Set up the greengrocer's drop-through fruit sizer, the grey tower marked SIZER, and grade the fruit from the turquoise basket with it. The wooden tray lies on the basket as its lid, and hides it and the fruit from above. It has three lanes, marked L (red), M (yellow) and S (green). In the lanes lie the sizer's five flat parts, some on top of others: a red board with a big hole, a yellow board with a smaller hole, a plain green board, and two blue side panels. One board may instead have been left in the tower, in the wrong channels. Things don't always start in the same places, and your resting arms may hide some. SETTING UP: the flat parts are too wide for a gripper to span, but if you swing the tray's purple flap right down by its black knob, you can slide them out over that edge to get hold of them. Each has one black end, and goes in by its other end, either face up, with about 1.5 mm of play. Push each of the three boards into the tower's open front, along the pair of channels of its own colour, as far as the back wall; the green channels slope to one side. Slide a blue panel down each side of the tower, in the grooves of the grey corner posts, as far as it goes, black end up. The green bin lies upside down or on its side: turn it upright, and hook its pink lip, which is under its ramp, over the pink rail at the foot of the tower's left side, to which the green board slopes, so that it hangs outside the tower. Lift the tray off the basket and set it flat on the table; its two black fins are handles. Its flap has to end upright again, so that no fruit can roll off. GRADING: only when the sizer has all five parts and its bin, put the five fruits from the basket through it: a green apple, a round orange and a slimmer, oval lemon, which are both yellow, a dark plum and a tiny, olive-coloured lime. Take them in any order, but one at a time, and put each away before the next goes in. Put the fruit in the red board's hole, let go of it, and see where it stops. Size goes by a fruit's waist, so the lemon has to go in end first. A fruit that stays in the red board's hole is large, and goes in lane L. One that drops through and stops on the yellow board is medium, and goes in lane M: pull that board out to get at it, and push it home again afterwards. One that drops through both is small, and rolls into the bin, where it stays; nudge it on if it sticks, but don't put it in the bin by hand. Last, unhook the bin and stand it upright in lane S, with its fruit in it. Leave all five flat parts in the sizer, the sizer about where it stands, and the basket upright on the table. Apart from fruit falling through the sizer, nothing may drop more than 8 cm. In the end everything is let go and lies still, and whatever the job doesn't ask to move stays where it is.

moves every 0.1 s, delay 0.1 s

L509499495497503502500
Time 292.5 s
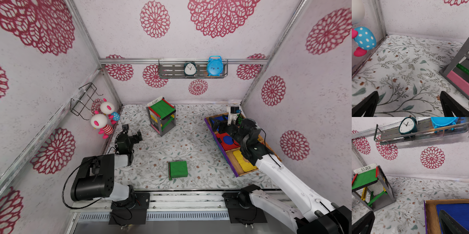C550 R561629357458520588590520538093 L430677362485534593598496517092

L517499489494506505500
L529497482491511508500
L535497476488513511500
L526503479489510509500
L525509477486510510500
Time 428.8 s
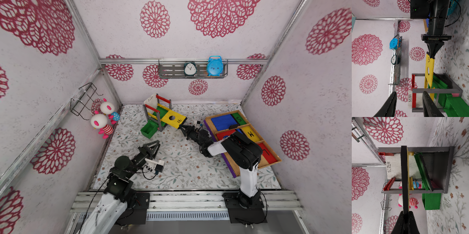C550 R511666369425500566500600500006 L484642322566500575500600500039

R501507499
R501507499
R501507499
R501507499
R501507499
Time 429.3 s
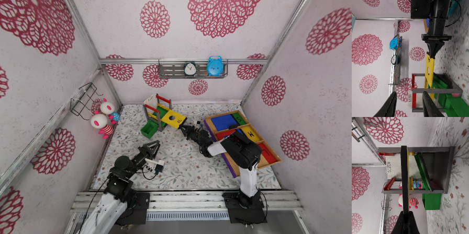C550 R511666369425500566500600500006 L484642322566500575500600500039

R501507499
R501506499
R501507499
R501506499
R501506499
R501506500
R501505500
R501503500
hold
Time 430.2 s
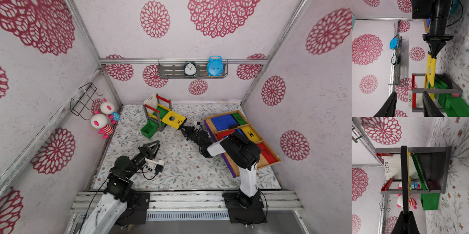C550 R511668368426502567501600499006 L484642322566500575500600500039

hold
R501498500
R500498500
R501498500
R500497500
R500497500
R500497500
R500498500
R500498500
R499498500
R499498500
R499498500
R500498500
R500498500
R499498500
R499498499
R499497501
R499496502
R498496502
R498496502
R498496502
R499496502
R499496502
R499496502
R498496502
R499496501
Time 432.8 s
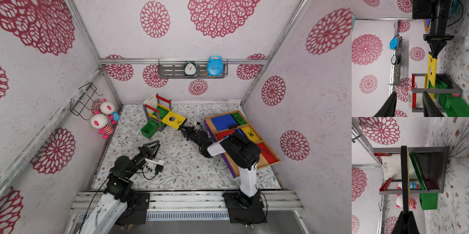C550 R511669368425503567502600498006 L484642322566500575500600500039

R499497501
R499497501
R499497501
R499497501
R501498501
R502498500
R502498500
R501498499
R501498499
R501498499
R501498499
R501498499
R501498499
R501498499
R501498499
R501498499
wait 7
R501502500
R501504500
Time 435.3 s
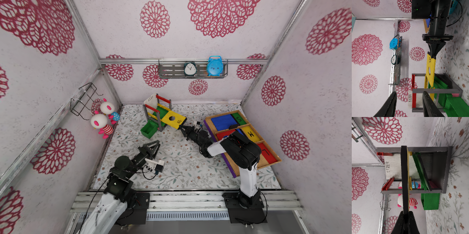C550 R511667368425501566501600500006 L484642322566500575500600500039

R501504500
R501504500
R501503500
R500503500
R500503501
R500502501
R500502501
R500502501
R500502501
R500502501
R500502501500502499495
R500502501500503499495
R499502501500503499496
R498501500500504499495
R498501500500504500495
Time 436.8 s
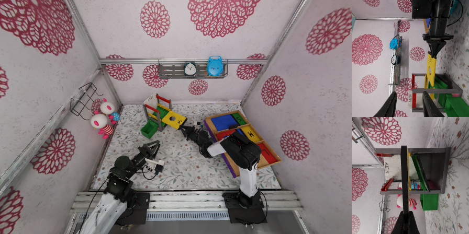C550 R511668369426502567501600499006 L484642322566500575500600500039

R498501500500504500495
R497500499
R497500498
R497500498
R497500498
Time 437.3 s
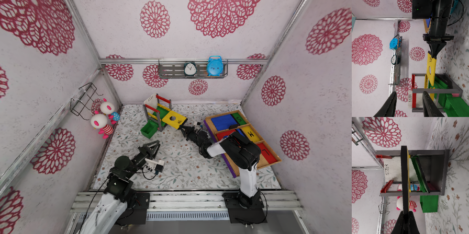C550 R511668369428502569502600499006 L484642322566500575500600500039

R497500498
R498500499
R498500499
R498500499
hold
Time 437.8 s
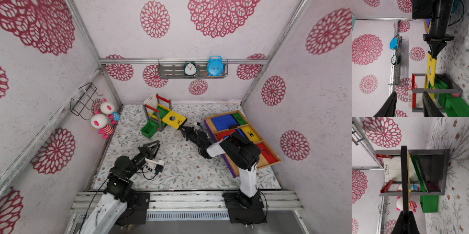C550 R510668368429502570502600499006 L484642322566500575500600500039

hold
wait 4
R499500499
R498500498
R497500498
R497500497500499500495
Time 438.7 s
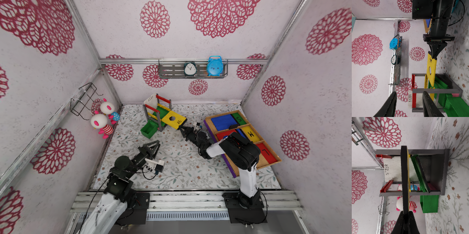C550 R510668368429502570502600499006 L484642322566500575500600500039

R498500498
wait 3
R498500501
R497501502
R495501504
R494501505
R493502507500499500495
R493504507
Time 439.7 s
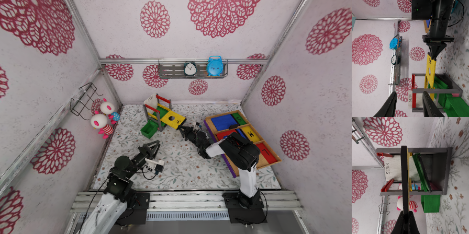C550 R509667368429501570501600500006 L484642322566500575500600500039

R492504508499498500495
R492504508
R491504508
R490504508500498501495
R490504508
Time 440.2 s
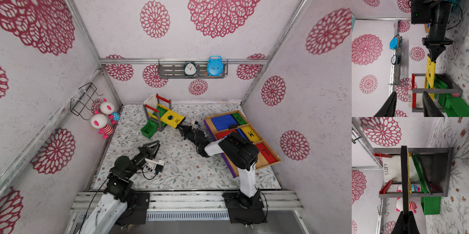C550 R507668370428502570502600499006 L484642322566500575500600500039

R490504509
R491503507
R491503507500498501495
R491503507
R490503508
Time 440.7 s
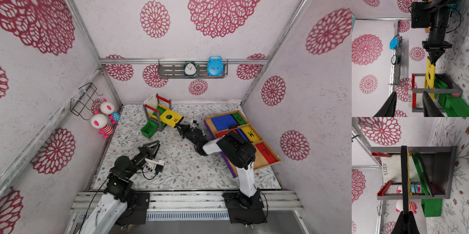C550 R504668372427502569502600499006 L484642322566500575500600500039

R489503508
R489503508
R489503508501499502495
R490503508
R490503507
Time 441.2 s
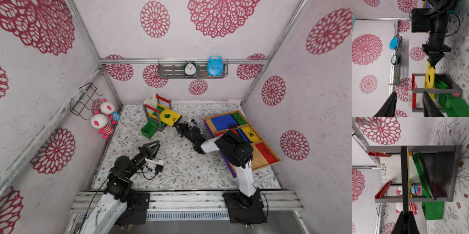C550 R501668374427502568502600499006 L484642322566500575500600500039

R490502507
R489502507
R489502507
R489502508
R489501508
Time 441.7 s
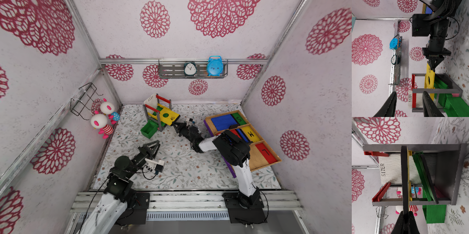C550 R498668376427501568501600500006 L484642322566500575500600500039

R489501508
R489501508
R490501508
R489501508
R489501508
